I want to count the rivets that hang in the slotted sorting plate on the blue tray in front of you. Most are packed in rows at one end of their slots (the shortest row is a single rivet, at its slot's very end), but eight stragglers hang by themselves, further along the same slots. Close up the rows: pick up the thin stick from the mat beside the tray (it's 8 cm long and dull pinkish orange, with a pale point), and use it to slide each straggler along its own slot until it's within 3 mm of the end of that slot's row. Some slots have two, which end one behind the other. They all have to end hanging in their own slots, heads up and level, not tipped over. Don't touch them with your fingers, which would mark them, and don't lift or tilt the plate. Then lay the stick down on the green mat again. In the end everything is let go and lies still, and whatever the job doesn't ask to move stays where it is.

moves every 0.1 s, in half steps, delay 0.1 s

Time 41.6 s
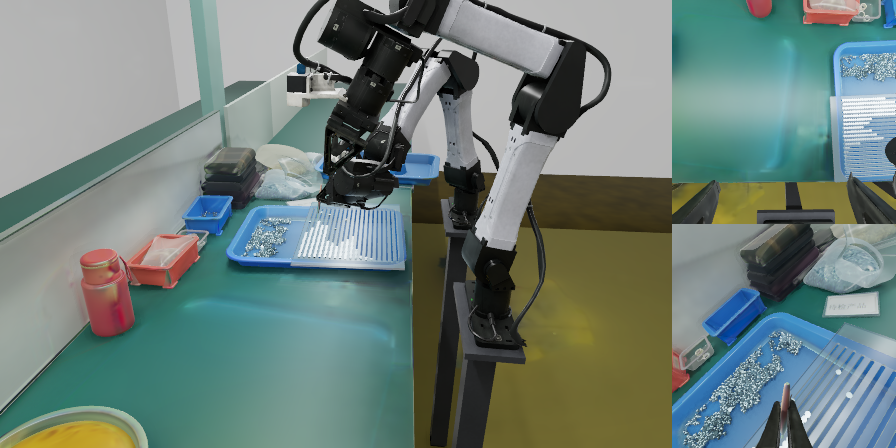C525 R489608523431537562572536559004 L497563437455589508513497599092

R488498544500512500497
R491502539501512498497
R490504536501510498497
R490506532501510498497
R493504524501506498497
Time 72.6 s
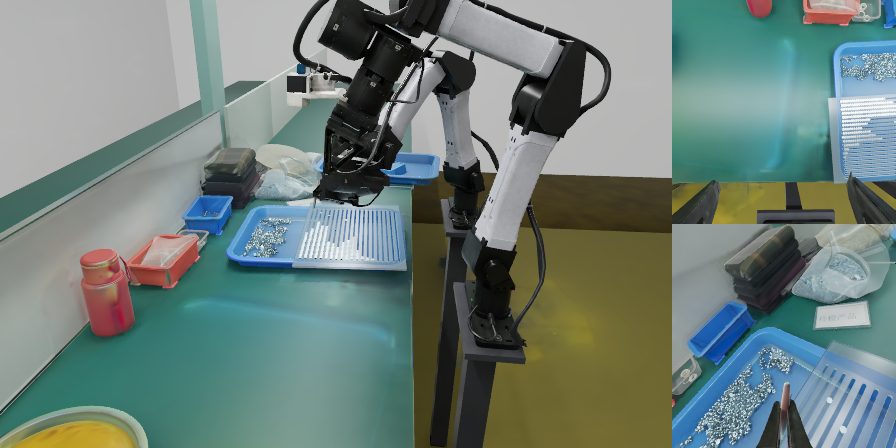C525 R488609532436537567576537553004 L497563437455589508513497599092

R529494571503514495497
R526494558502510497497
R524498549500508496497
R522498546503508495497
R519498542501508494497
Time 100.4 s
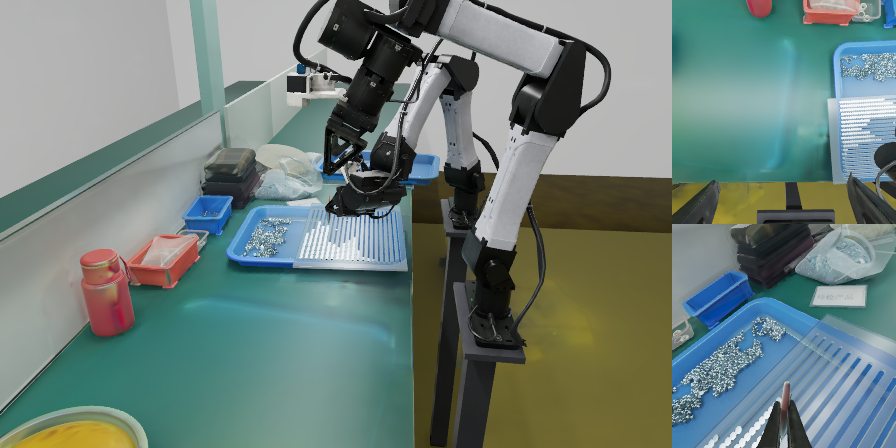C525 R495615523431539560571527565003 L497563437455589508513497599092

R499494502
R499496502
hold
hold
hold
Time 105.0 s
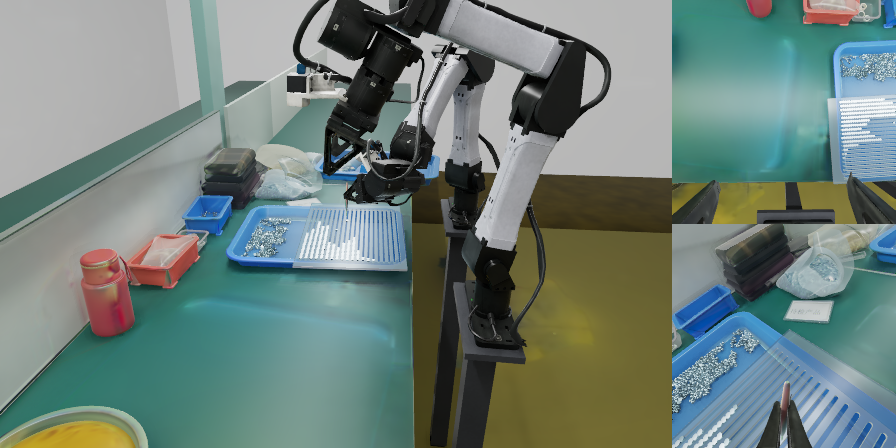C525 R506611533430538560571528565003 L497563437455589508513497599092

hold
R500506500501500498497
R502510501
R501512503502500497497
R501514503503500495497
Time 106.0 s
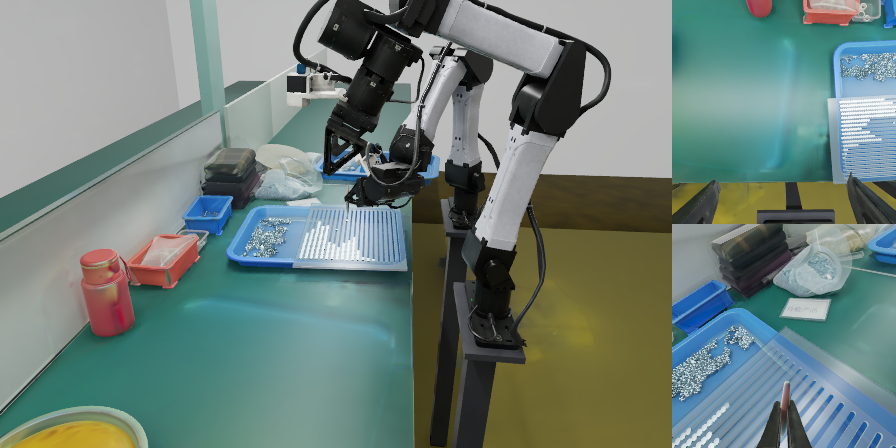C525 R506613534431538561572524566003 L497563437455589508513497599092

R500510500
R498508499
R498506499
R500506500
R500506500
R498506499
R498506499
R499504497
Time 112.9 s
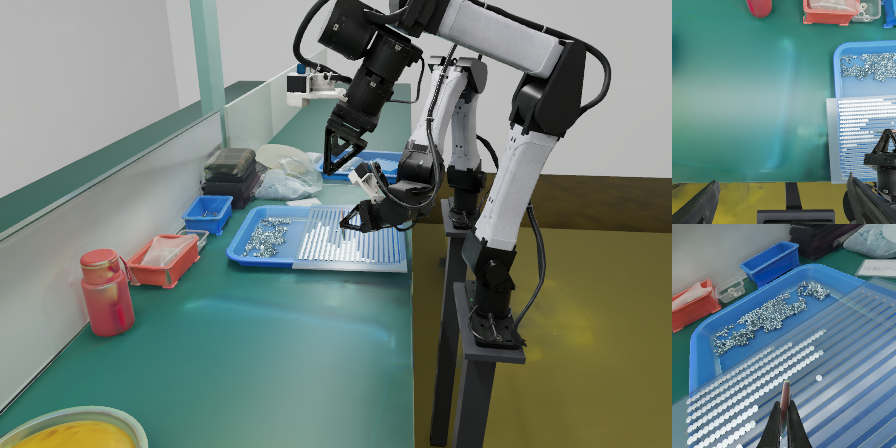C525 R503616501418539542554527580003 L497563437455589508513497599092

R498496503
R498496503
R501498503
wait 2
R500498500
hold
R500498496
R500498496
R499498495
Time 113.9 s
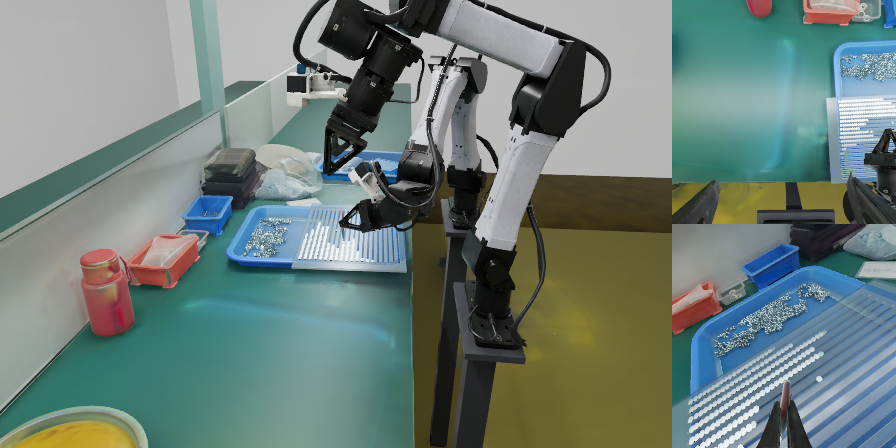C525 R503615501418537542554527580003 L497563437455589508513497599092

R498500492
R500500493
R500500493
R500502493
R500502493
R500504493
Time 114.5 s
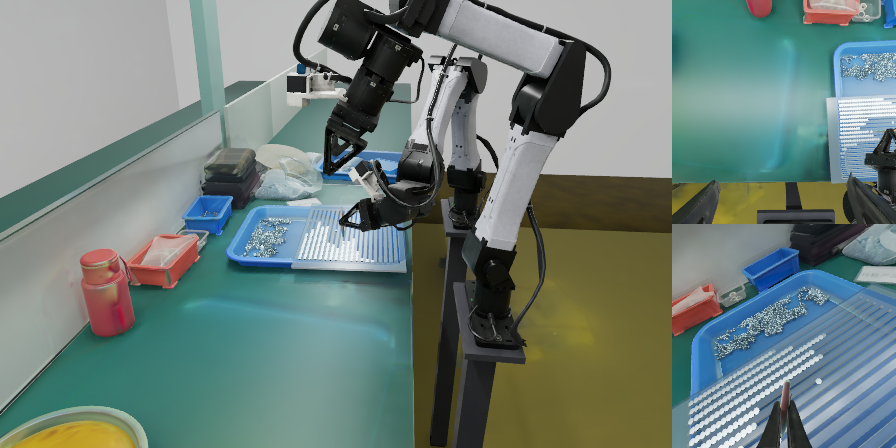C525 R503614501418537543554527580003 L497563437455589508513497599092

R500506493
R500506496
R500506496
R500506496
R500506496
R500506496
R502506497
R501506498
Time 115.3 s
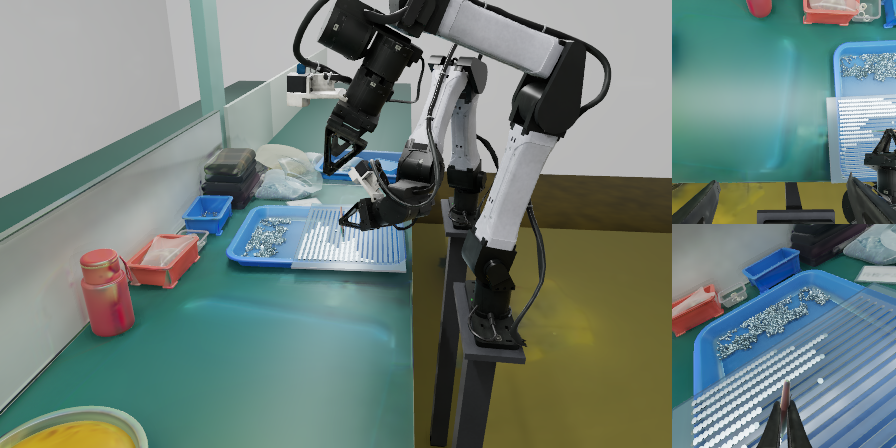C525 R503614500417537543554527580003 L497563437455589508513497599092

R501506498
R502506501
R502506501
R502504501
R501504503
hold
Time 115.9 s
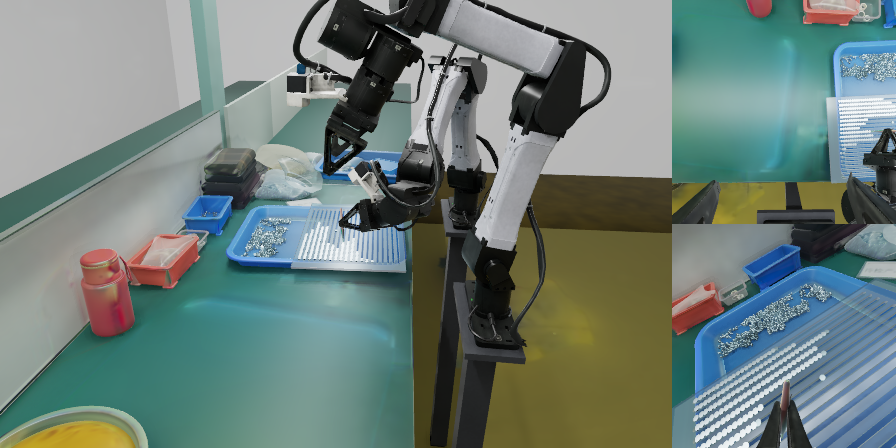C525 R503615500418538542554528580003 L497563437455589508513497599092

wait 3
R499500509
R499500513
R500500519503502499497
R502496520
R503494523
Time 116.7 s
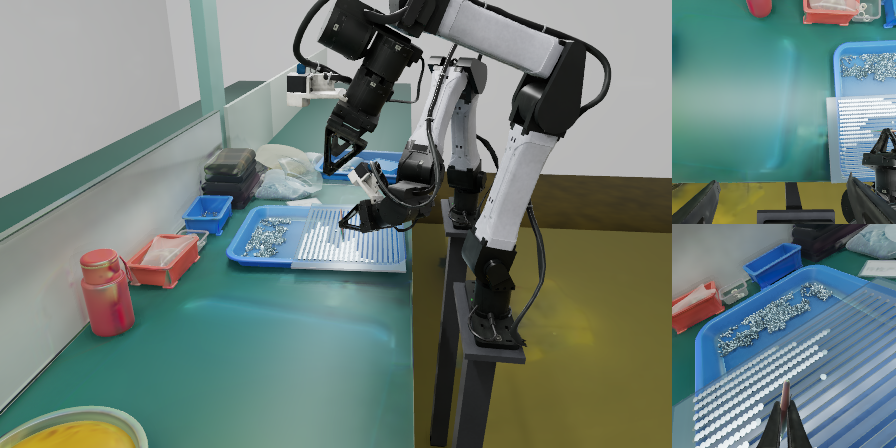C525 R502615500417538542553528580003 L497563437455589508513497599092

R503494525501504498497
R502484527499504502497
R502474527495504504497
R505468526495504504497
R503464525492504505497
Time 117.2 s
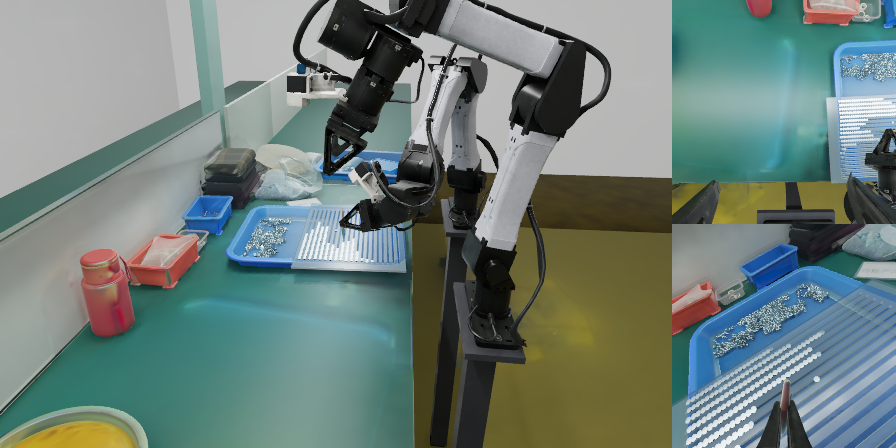C525 R503614501418538542554529579003 L497563437455589508513497599092

R503470523494504506497
R503476523496504502497
R499476541496508502497
R493472559495514504497
R491474574495518504497
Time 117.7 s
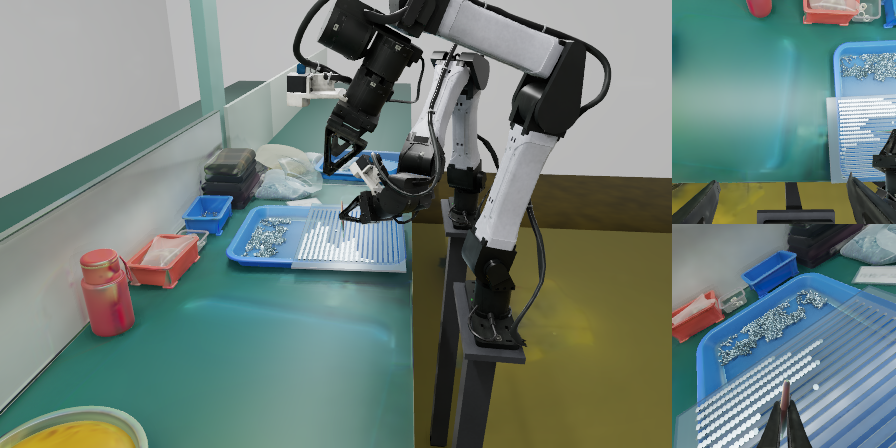C525 R502611505418538543556532577003 L497563437455589508513497599092

R492482572498518503497
R496488565499516502497
R498490550499512502497
R499490541499510502497
R500492539500510500497
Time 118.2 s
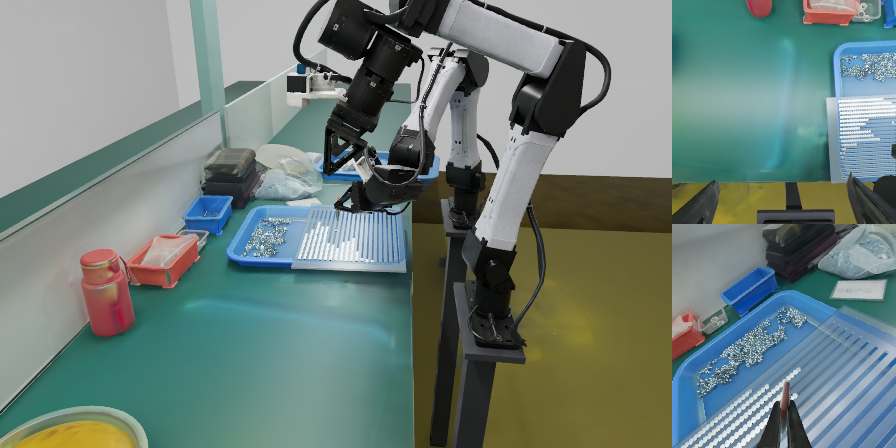C525 R500610514422538550562532572003 L497563437455589508513497599092

R501494538500508500497
R501494533500508500497
R502500527
R502504520503504499497
R504504516
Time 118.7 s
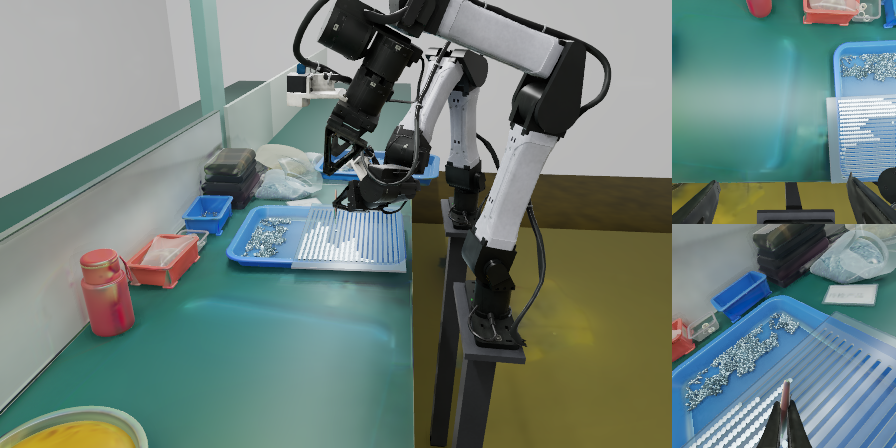C525 R499610517424538553564532570003 L497563437455589508513497599092

R504508516504502498497
R502512515505502496497
R504512516505502496497
R504512516506502494497
R504510516505502496497
R504508516505502496497
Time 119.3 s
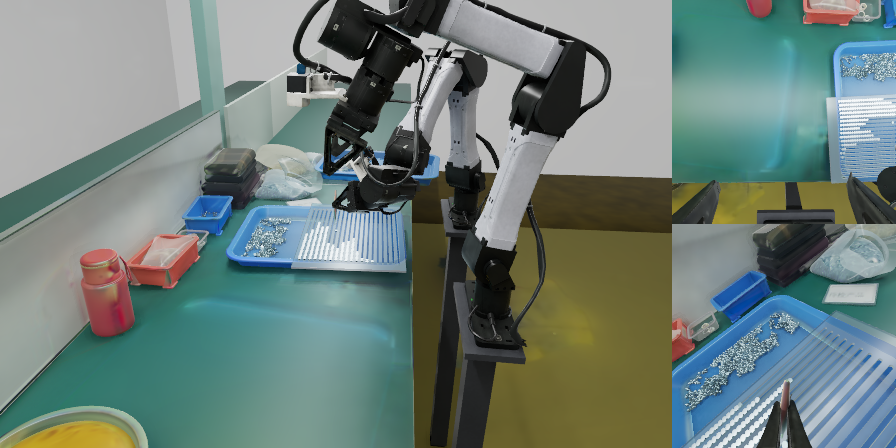C525 R499611517424538553564532570003 L497563437455589508513497599092

R504508516505502496497
R504508516505502496497
R504508512505502496497
R503504507
R502502504
hold
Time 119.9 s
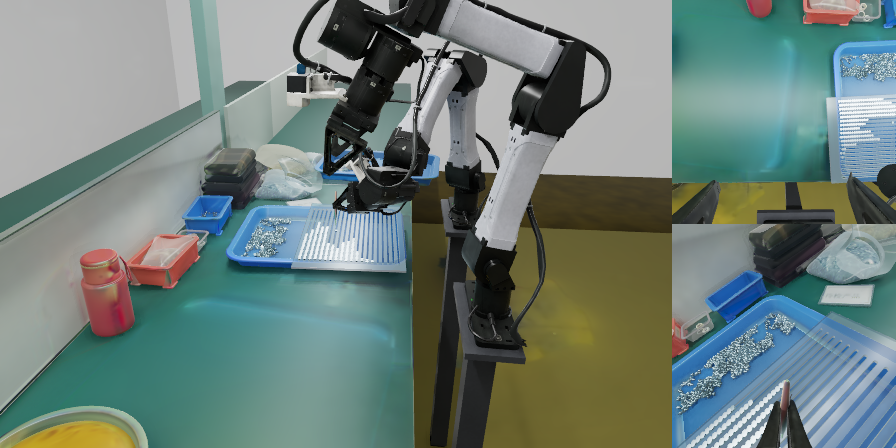C525 R499612519425538554565530569003 L497563437455589508513497599092

hold
hold
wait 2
R500504500
R502508501501500498497
R502510501
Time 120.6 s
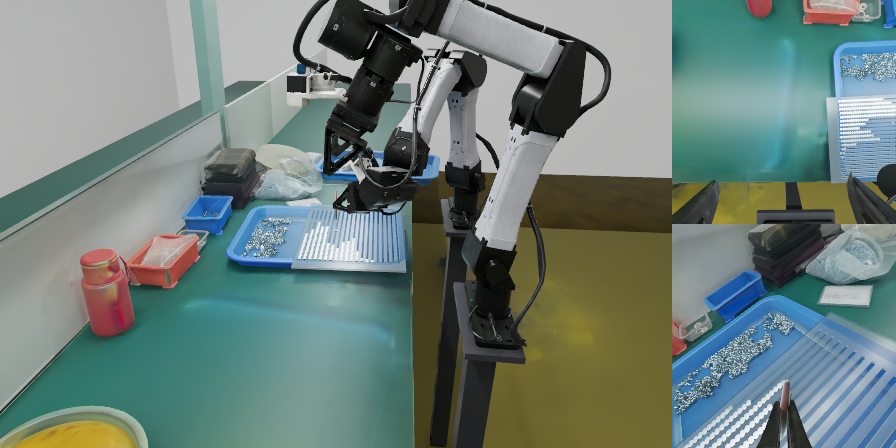C525 R499612519425538555566529570003 L497563437455589508513497599092

R503512502504500498497
R502512501
R502512501504500498497
R502510501
R500506500
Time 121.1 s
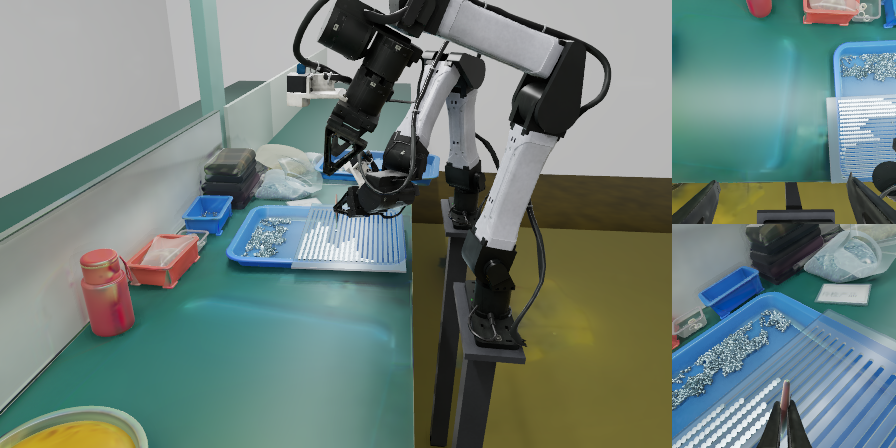C525 R500614519426538556566526570003 L497563437455589508513497599092

hold
hold
hold
hold
hold
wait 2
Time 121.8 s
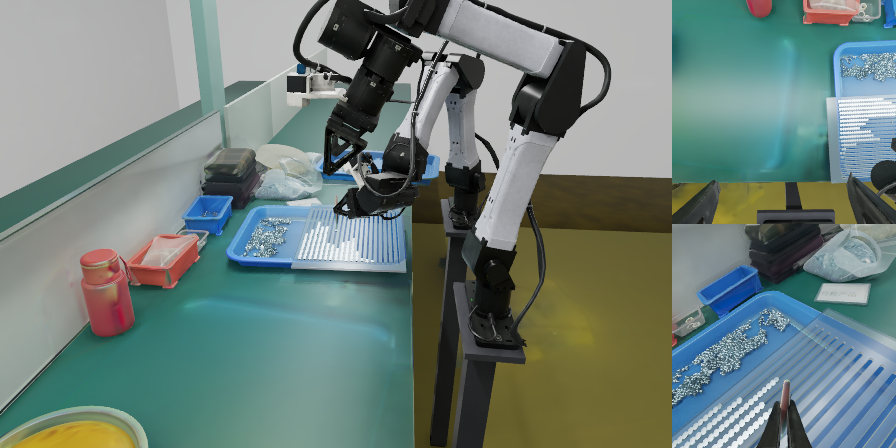C525 R500615519426538556566525570003 L497563437455589508513497599092

hold
R499500497
R499500495
R499500490
R498498485500496500497
R496494476
R496492472497494501497
R493492465496494502497
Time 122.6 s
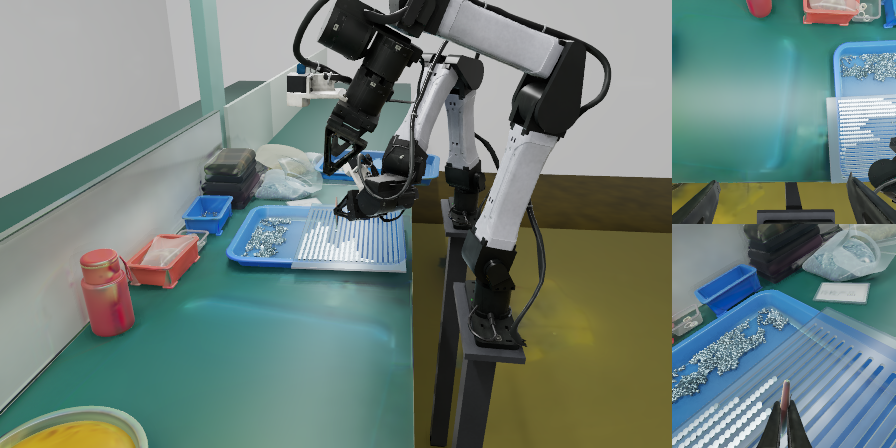C525 R500616519427538556567524570003 L497563437455589508513497599092

R494490459493492503497
R494488456493492503497
R494488456493492503497
R492488451493490503497
R492488455493492503497
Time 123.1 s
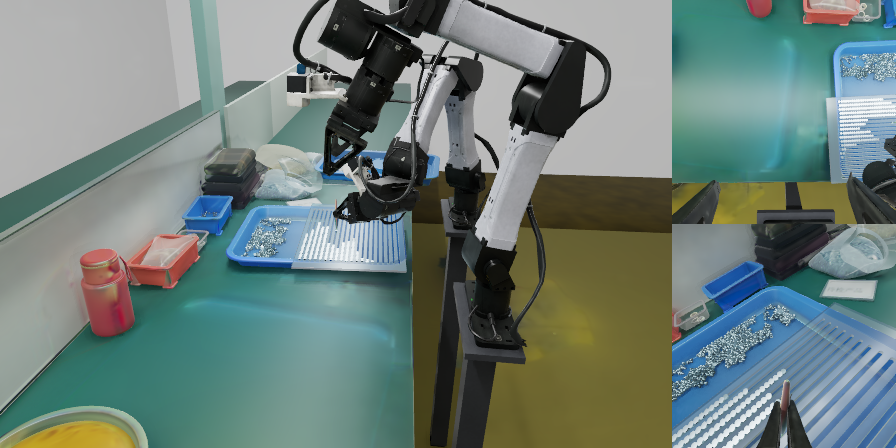C525 R499616516425537554564525572003 L497563437455589508513497599092

R492488455493492503497
R493488454493492503497
R492488455493492503497
R492488455493492503497
R492486455493492503497
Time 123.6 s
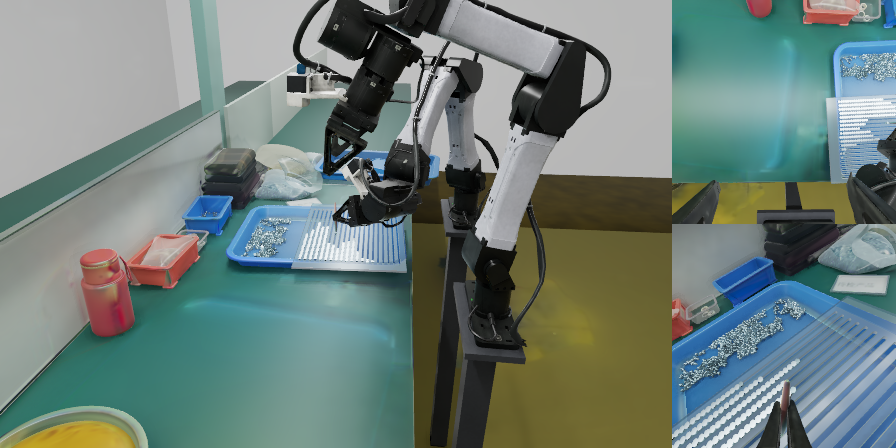C525 R499616512423537552562525574003 L497563437455589508513497599092

R492486455493492503497
R492486455493492503497
R492488455493492503497
R493488454493492503497
R492488455495492501497
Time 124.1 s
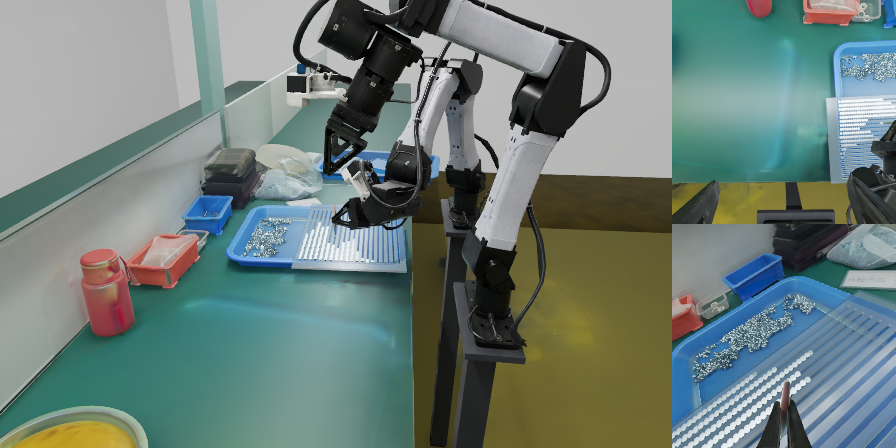C525 R498616507421537549560527575003 L497563437455589508513497599092

R493488461495494501497
R494488464495494501497
R493488461493494503497
R493488461493494503497
R493488461493494503497
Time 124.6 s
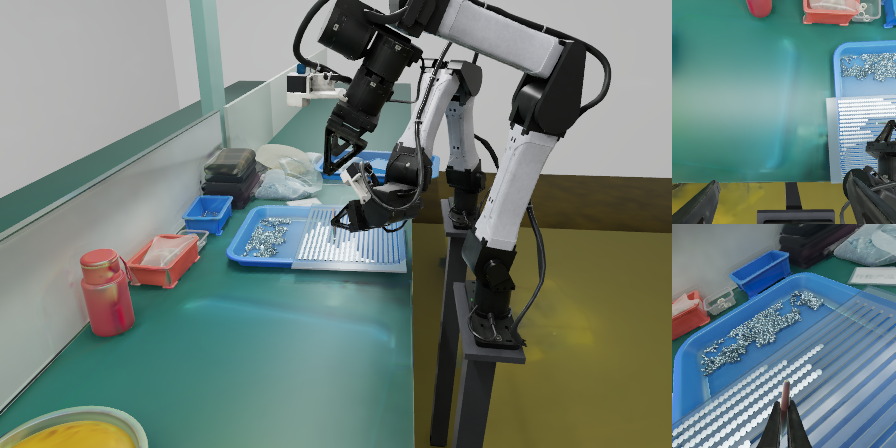C525 R498616504421537548559527576003 L497563437455589508513497599092

R496488465492494502497
R495488466492494502497
R495488466492494502497
R496488472495496501497
R495488474495496501497
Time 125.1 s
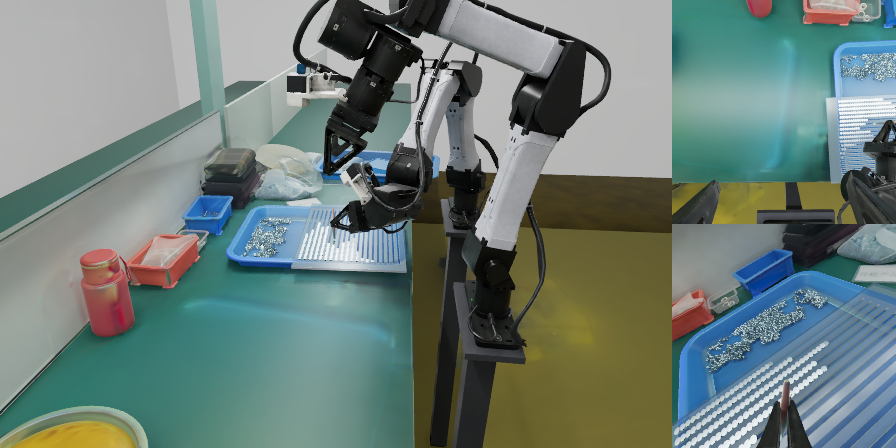C525 R498616503420537547558527577003 L497563437455589508513497599092

R495488474495496501497
R496490479495496501497
R498494487
R499496495
R499496497
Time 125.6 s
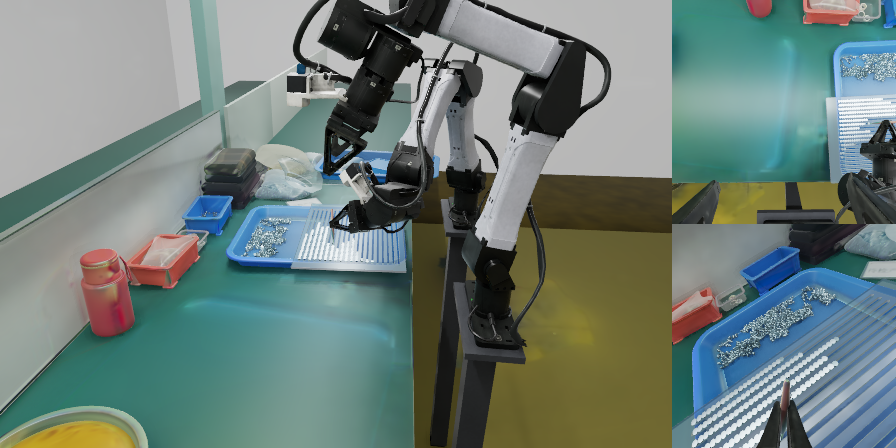C525 R497615500419538545557529577004 L497563437455589508513497599092

hold
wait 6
R501498498
R500498496
R500498496
hold
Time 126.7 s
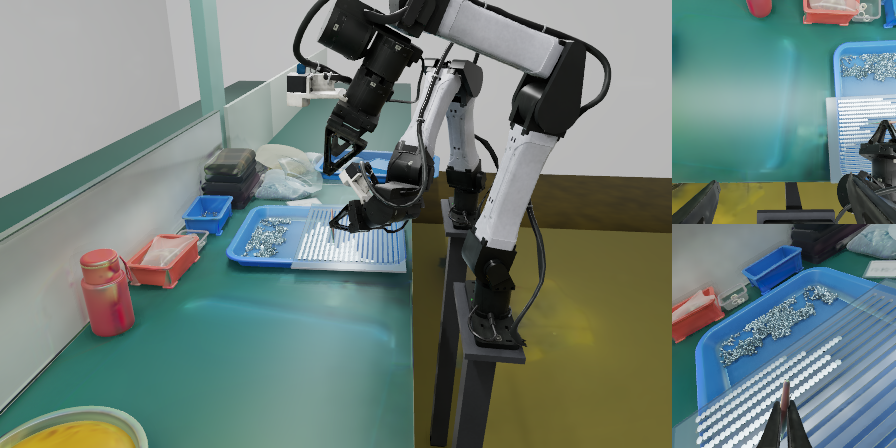C525 R497615499419538544556530577004 L497563437455589508513497599092

hold
R501504503
hold
hold
hold
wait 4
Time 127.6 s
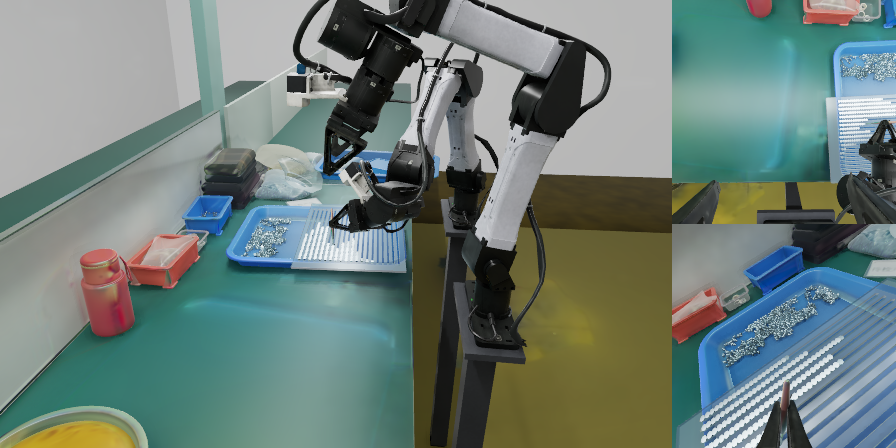C525 R497614498419538544556530577004 L497563437455589508513497599092

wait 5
R500498507
R499498513500502500497
R499500513
R499500513
R500500512
R500500512
R500500512
R500500512
R502500513
R501500510
R501498510
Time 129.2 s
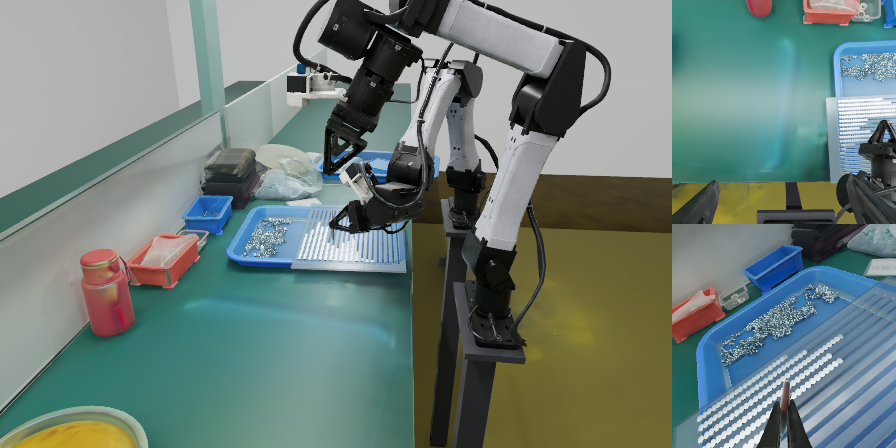C525 R497616500419538545556530577004 L497563437455589508513497599092

R501494503
R501494503
R500492500
R501494498
R501496498
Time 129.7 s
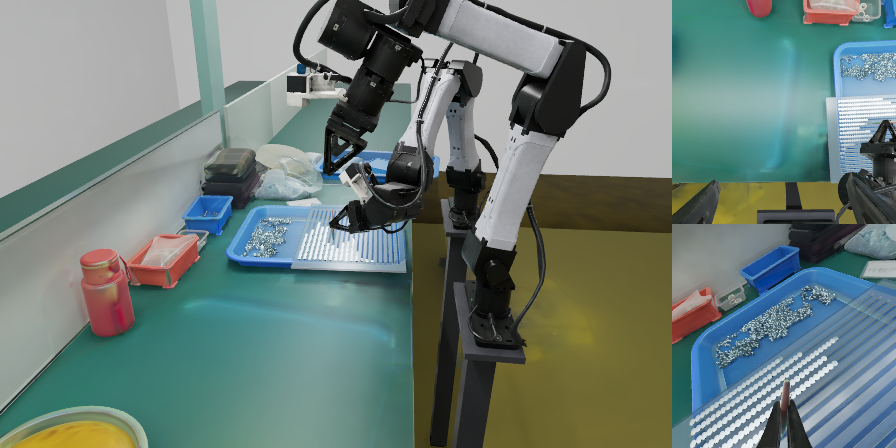C525 R497615500419538545557529577004 L497563437455589508513497599092

R501498498
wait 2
R500494500
R500492500499502502497
R500486500496500502497
R498482499494500506497
R500480496492500505497
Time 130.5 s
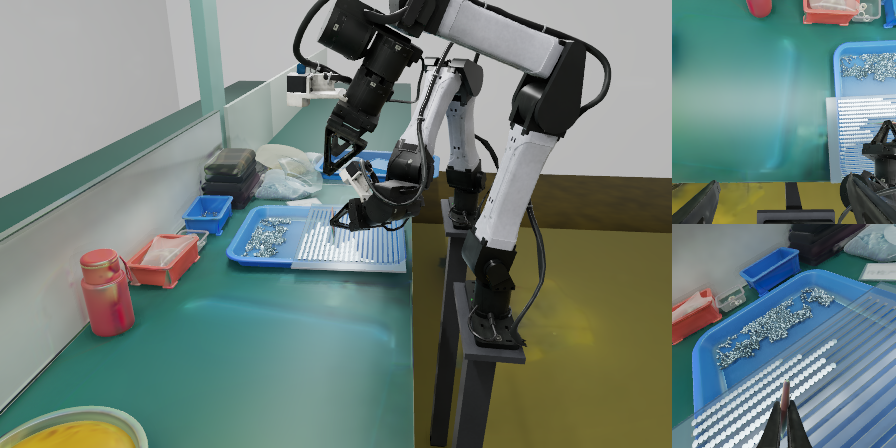C525 R498614500419538545556530577004 L497563437455589508513497599092

R504486493495498504497
R508494484
R511498478499494502497
R507498476496494502497
R507500474496494502497
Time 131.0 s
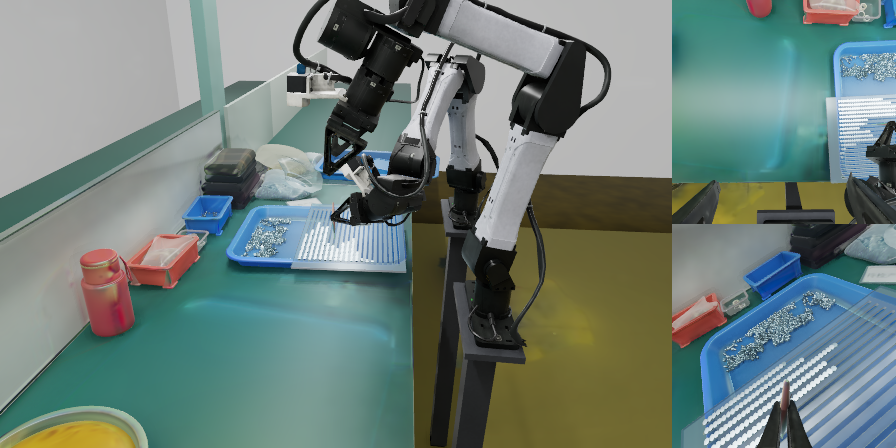C525 R498611500418538544556532577004 L497563437455589508513497599092

R507502474
R507502474499494502497
R502502478
R498504485500498500497
R496508491
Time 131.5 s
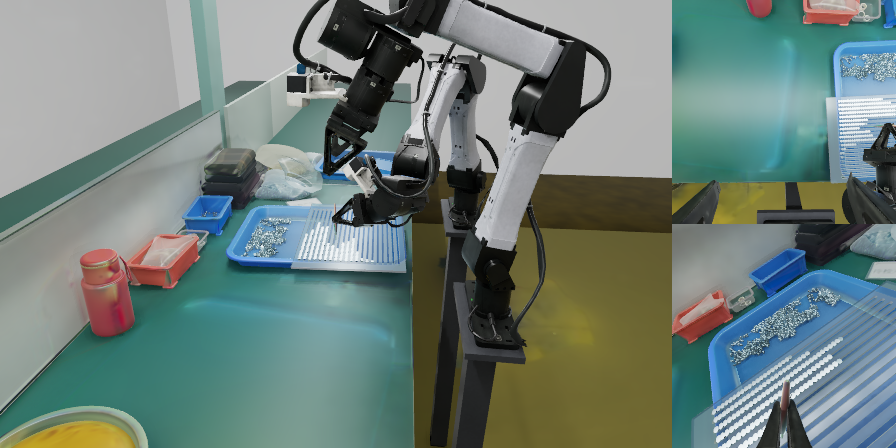C525 R499611498417537542554533577004 L497563437455589508513497599092

R495510492501500498497
R495510492
R496510491
R497510489
R497510489
R496510491
R497510493
R499508495
R499504497
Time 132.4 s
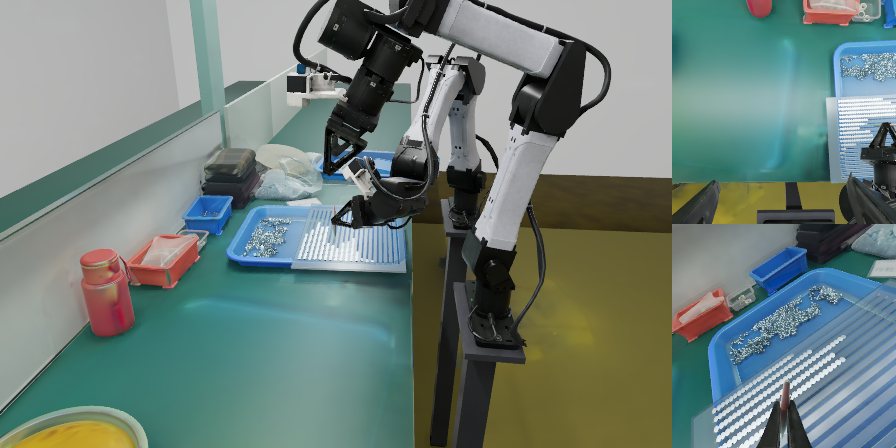C525 R498612497417538542554532578004 L497563437455589508513497599092

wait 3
R500502500
R498504499
R498506499
R498506499502500501497
hold
hold
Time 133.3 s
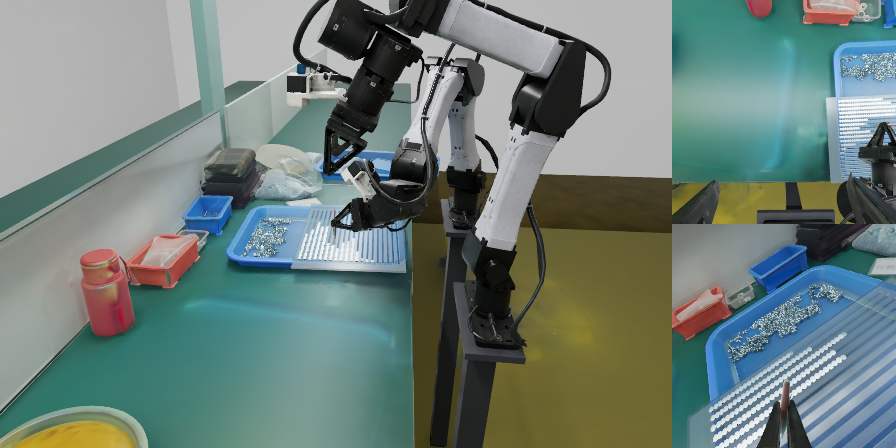C525 R498614497418538542554532578004 L497563437455589508513497599092

hold
hold
hold
hold
hold
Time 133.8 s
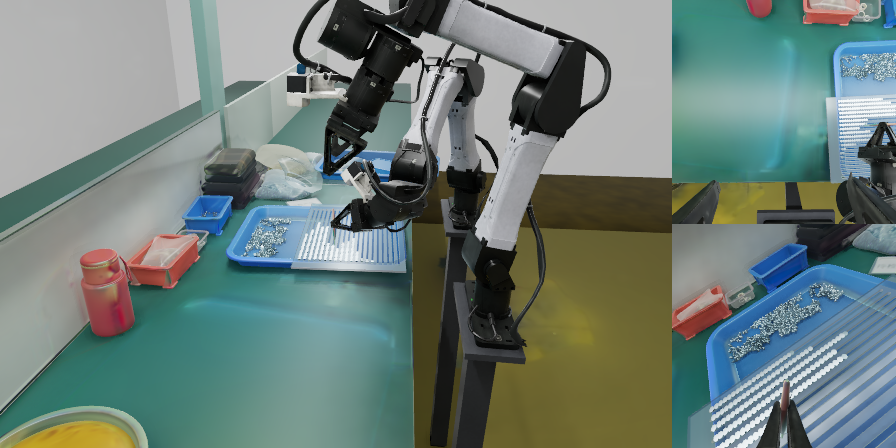C525 R498614497417538542554532578004 L497563437455589508513497599092

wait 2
R501498505
R501498505
R500500507503502499497
R500500507
R500498507
R500498504
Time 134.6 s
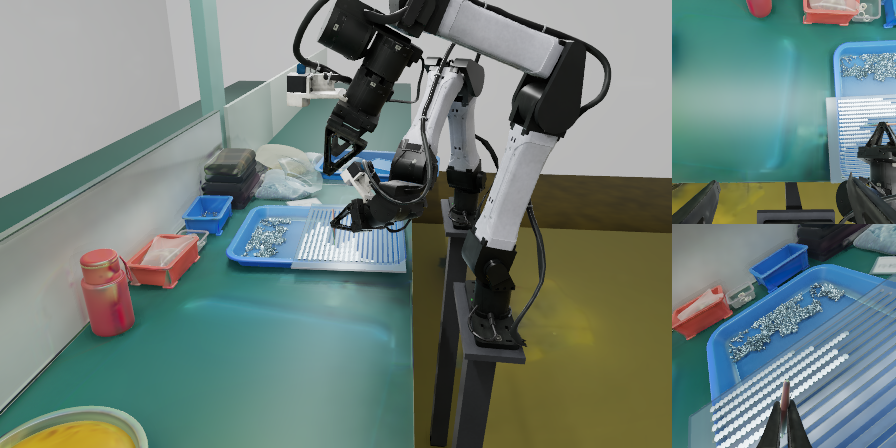C525 R498614496417538542554532578004 L497563437455589508513497599092

R500498504
R500498504
R500498504
R500498504
R500498504
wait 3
R498498503
R498498503
R499500506500502500497
R499500506
R499498506
R498498503
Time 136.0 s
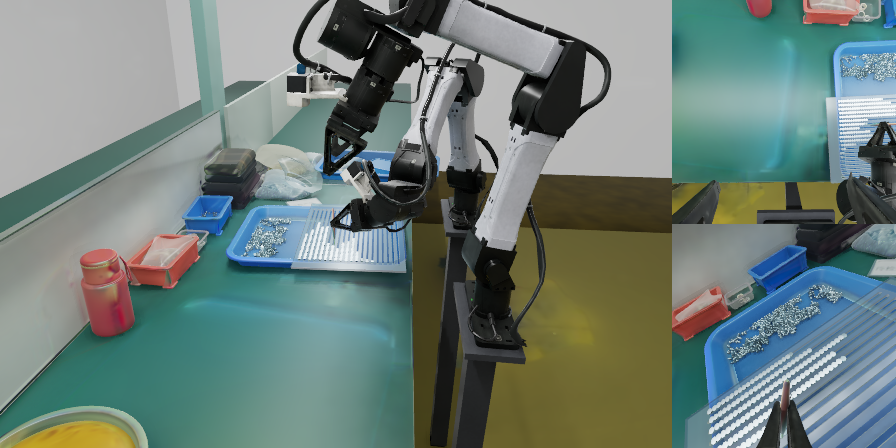C525 R498614497418537543554531578004 L497563437455589508513497599092

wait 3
R500494500497500501497
R500490500496500502497
R500484500493500503497
R501478503493500503497
R504468509491504495497
R505458515488506486497
R504454528476510478497
R506456536465512472497
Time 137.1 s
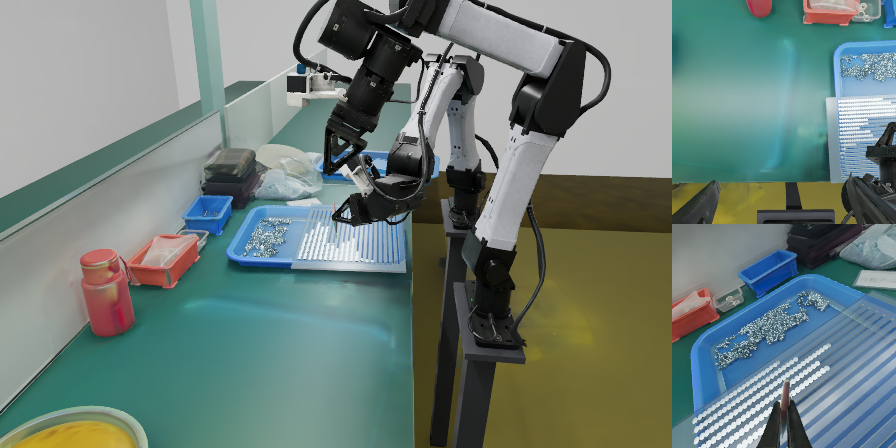C525 R499611502422541547559525577004 L497563437455589508513497599092

R512468554464512467497
R516482559463508464497
R515494537469504470497
R524506542474500466497
R529516553475498459497
